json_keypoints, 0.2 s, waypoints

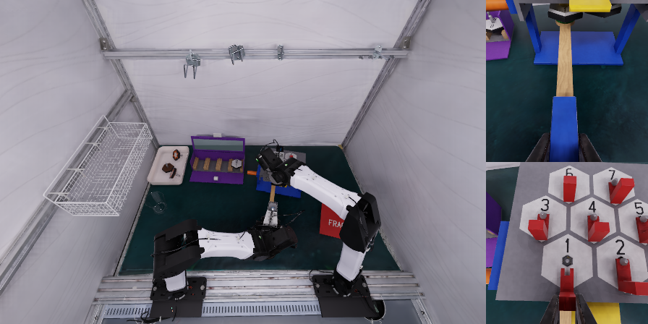R 398 -88 204, 65 -15 -75, -22 -98 1, 15. L 225 -50 129, 85 -19 -50, -22 -98 -1, 20. Camera -133 64 887, 66 -1 -75, -2 -100 0
{"right": {"points": [319.9, -69.6, 293.6, 401.3, -70.8, 203.7, 393.7, -104.5, 203.9]}, "left": {"points": [122.9, -27.2, 188.5, 220.1, -69.6, 128.9, 229.1, -30.1, 129.1]}}

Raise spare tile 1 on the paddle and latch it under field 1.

{"right": {"points": [320.0, -69.6, 293.5, 400.7, -73.9, 203.7, 394.5, -101.4, 203.9]}, "left": {"points": [123.6, -28.3, 197.0, 222.2, -67.2, 138.7, 228.9, -38.5, 138.5]}}
